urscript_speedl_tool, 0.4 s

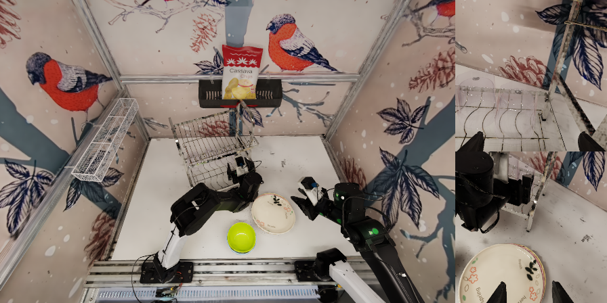R 257 648 325, -52 52 68, 74 -13 66, 37. L 40 731 536, -29 6 95, 95 -14 30, 81. Camera 898, 0 77 64, 100 1 0

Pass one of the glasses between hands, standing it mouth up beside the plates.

speedl(in_tool([0.000, 0.001, 0.000, -0.01, 0.00, 0.00]), a=5) # right
rq_move(148) # right
speedl(in_tool([-0.001, 0.000, 0.000, 0.00, 0.01, -0.02]), a=5) # left
rq_move(25) # left
